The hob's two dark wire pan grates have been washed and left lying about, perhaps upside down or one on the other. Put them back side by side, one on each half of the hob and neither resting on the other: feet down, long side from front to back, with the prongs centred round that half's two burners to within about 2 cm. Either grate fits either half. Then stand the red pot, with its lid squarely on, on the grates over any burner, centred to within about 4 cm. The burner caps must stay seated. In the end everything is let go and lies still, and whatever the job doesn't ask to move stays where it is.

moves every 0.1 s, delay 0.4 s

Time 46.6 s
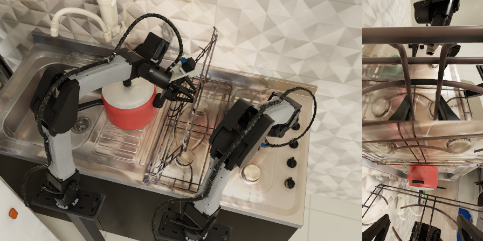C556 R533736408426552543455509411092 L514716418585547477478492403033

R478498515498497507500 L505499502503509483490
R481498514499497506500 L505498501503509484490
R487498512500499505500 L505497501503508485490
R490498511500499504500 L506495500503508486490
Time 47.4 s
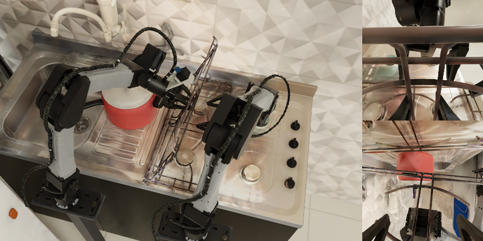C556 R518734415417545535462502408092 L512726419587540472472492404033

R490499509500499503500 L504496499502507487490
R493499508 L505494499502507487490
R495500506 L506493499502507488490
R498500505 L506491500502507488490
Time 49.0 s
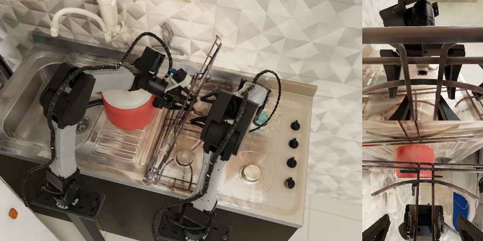C556 R513733419415541533464500407092 L513727419589530466465498406033

R495503501499500500494
R490505503500500500494
R485508504500500500488
R482509504500500500492
R484506504500501500488
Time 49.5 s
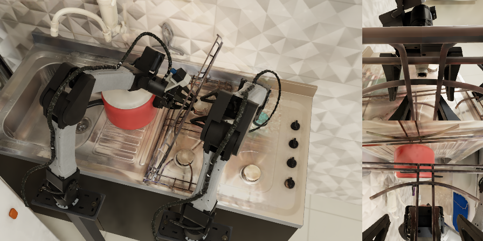C556 R513733419415541533464500407091 L513726419589529466464499407033

R487502505502501499492
R490499504503501499495
R494496503503501499500
R494496502503501499491
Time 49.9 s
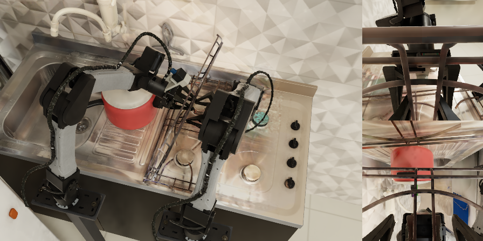C556 R509736420414541531465497406077 L513726419589529465464498407033

R493497501502501499492
R491498500502501499495
R491497501
R494496501503501499500
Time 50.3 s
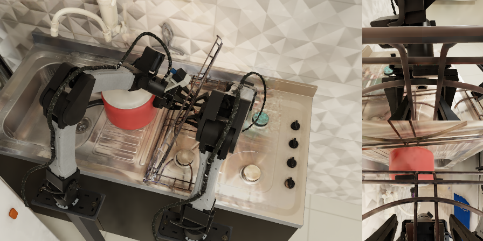C556 R506738421414541531465497406069 L513726418589529465464497407033

R497495501503501499500
R499495500503501499500
R499494499
R499494498
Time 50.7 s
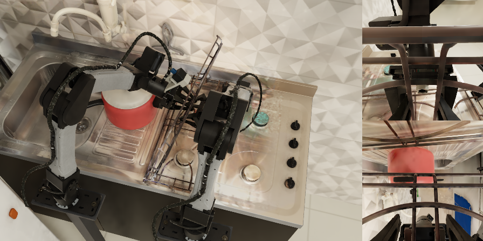C556 R503739422414542531465497407063 L513726418589529465465497406033

R499494497503500499460
R499495498502500499460
R499497499501500500460
R500497500502500500461
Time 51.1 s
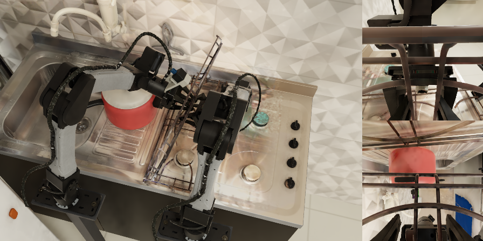C556 R503739423415542532464497407063 L513727419589530466465497406033

R500497500502499500461
R500497500502499500461
R500497500
R500497500
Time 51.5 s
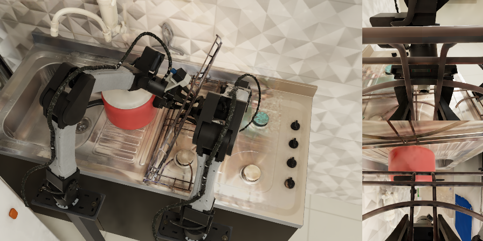C556 R503739422415542532464498407040 L513726419589530466465498406033

R500497500
R500497500
R500498500
R500498500
R500498501
R500498501
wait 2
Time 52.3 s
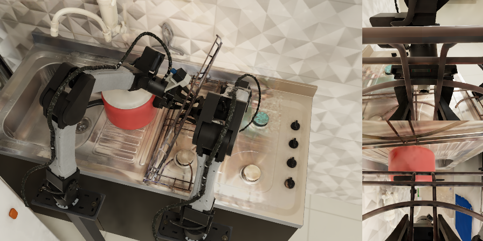C556 R503739422415542532464497407040 L513726419589529466465498406033

hold
R500499501502500500516
R500499501502500500516
R500499501501500500516
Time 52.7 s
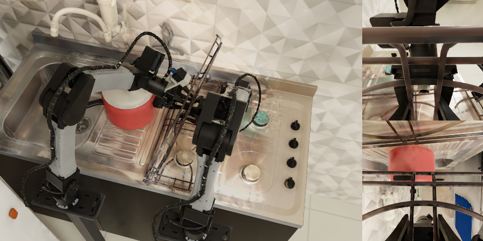C556 R503738422415542532464497407040 L513726419589529466465497406033

R501503501496502500500
R501507500494502500500
R501507500493502500500
R501507500494502499500
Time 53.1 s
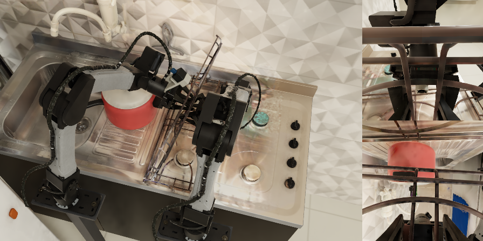C556 R502737422414540533466503406054 L513726418589530466465497406033

R502510500495502499500
R503513499496501499500
R503513498497501499500
R502512497497500499500
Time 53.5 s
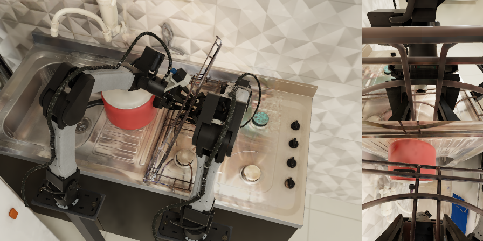C556 R502736422414539533465503406055 L513726418589530466465496406033

R502512497497500499500
R502512497496500500500
R502512497496500500500
R502511497496500500460
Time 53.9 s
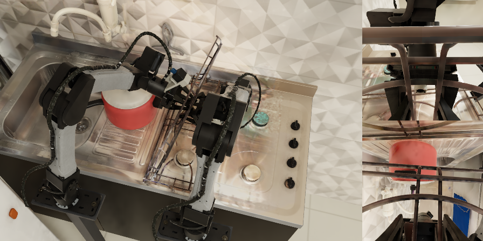C556 R503736423415540533465502407055 L513726418589530466465497406033

R501508497497500499460
R501504498499500499462
R501504498499500499461
R501504498499500499461
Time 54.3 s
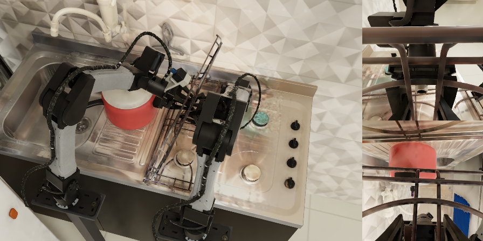C556 R503738422414540533465501406047 L513726419589530466465498406033

R501504498
R501504498
R501504498
R501504498
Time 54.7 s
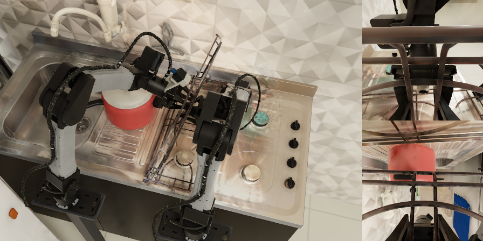C556 R503738422414540532465500406040 L513726419589530467466498406033

R500503498
R500502499
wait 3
R500501500500500500523
R500501500500500500523
R500501500500500500522
R499495502
R499495502
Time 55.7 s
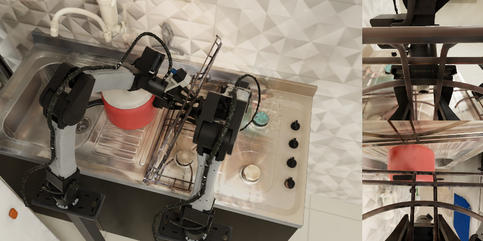C556 R502739422414540532465499406040 L513727419589530466466497406033

R499495502
R499495502502501504500
R499495502503501506500
R498496502504501509500
